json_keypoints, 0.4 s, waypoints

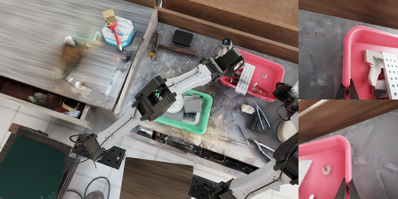R 516 -391 30, 76 19 -62, -8 -92 -38, 6. L 530 -144 30, 60 -29 -75, -5 -94 33, 6. Camera 29 39 892, 27 9 -96, 33 -94 0
{"right": {"points": [424.9, -413.7, 104.4, 517.2, -378.5, 35.0, 515.2, -402.7, 25.0]}, "left": {"points": [457.7, -109.1, 119.5, 528.9, -156.8, 34.4, 530.1, -132.1, 25.7]}}

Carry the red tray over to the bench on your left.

{"right": {"points": [404.7, -348.0, 172.1, 496.9, -315.0, 102.0, 495.7, -333.5, 94.6]}, "left": {"points": [432.9, -43.9, 188.7, 505.2, -86.1, 102.2, 506.0, -67.1, 95.9]}}
